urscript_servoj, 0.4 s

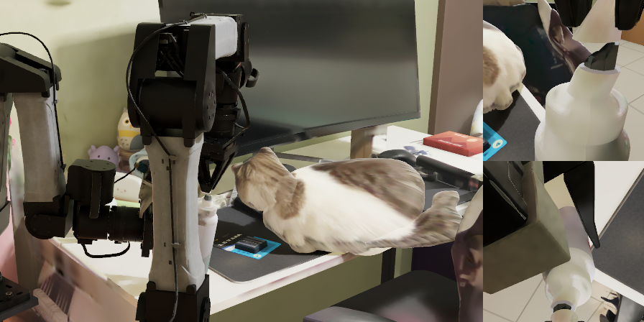R joints 28 93 91 -85 -8 -81, 247 -71 198, -2 15 -99, 95 31 2, 15. L joints -51 99 10 81 -8 5, 247 -41 110, 72 -68 -13, -69 -72 -12, 41. Camera -550 -797 578, 73 61 -30, 64 -77 0
servoj([0.4862, 1.6200, 1.5798, -1.4821, -0.1422, -1.4058]) # right
rq_move(214) # right
servoj([-0.8980, 1.7260, 0.1779, 1.4158, -0.1469, 0.0951]) # left
rq_move(145) # left

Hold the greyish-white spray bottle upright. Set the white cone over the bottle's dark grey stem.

servoj([0.4756, 1.6156, 1.5574, -1.4662, -0.1413, -1.4161]) # right
rq_move(232) # right
servoj([-0.8960, 1.7305, 0.1782, 1.4160, -0.1427, 0.1004]) # left
rq_move(178) # left
